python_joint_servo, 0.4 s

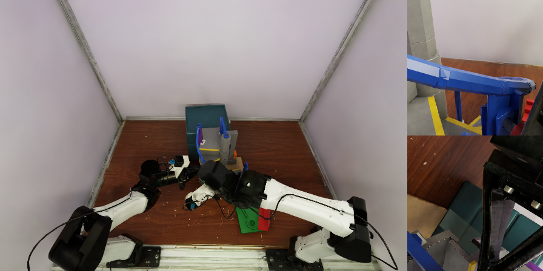R joints 66 85 80 -45 24 -81, 222 36 244, 60 39 -70, 43 59 69, 11. L joints -23 75 27 48 52 2, 262 56 224, 27 -96 0, -96 -27 -2, 0. Camera -110 35 874, 64 1 -77, 2 -100 0
right.servo_j([1.155, 1.482, 1.400, -0.787, 0.426, -1.406])
right.gripper.move(0.011)
left.servo_j([-0.410, 1.303, 0.471, 0.840, 0.908, 0.026])
left.gripper.move(0.000)

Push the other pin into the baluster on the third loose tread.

right.servo_j([1.113, 1.471, 1.385, -0.770, 0.376, -1.447])
right.gripper.move(0.000)
left.servo_j([-0.410, 1.303, 0.471, 0.840, 0.906, 0.026])
